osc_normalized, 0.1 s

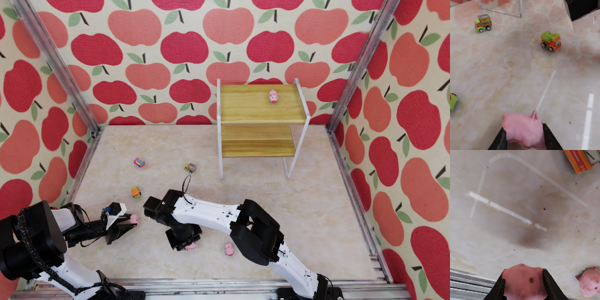R 167 76 47, -11 -10 -99, 48 -88 3, 35. L 252 289 43, 42 -77 -48, -88 -48 0, 35. Camera -110 -40 890, 63 -1 -78, -2 -100 0

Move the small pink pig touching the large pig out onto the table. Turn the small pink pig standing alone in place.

[0.000, 0.000, 0.000, 0.001, -0.005, -0.001, 0.32, 0.001, 0.001, 0.003, 0.006, -0.004, -0.008, 0.35]
